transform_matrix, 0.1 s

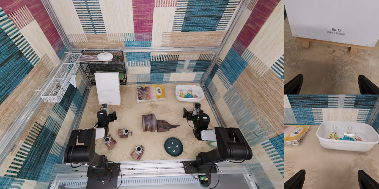R 371 -319 101, 96 1 -27, 1 -100 -1, 84. L 381 318 67, 86 7 -51, 9 -100 3, 89. Camera -111 54 895, 63 -1 -78, -3 -100 -1
right matrix: 0.271 0.007 0.962 0.371 -0.012 -1.000 0.010 -0.319 0.962 -0.015 -0.271 0.101; gripper: 0.084
left matrix: 0.502 0.092 0.860 0.381 0.071 -0.995 0.066 0.318 0.862 0.028 -0.506 0.067; gripper: 0.089

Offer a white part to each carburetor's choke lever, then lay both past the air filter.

right matrix: 0.326 -0.005 0.946 0.368 -0.016 -1.000 0.001 -0.319 0.945 -0.016 -0.326 0.133; gripper: 0.070
left matrix: 0.520 0.119 0.846 0.375 0.083 -0.993 0.088 0.316 0.850 0.024 -0.526 0.117
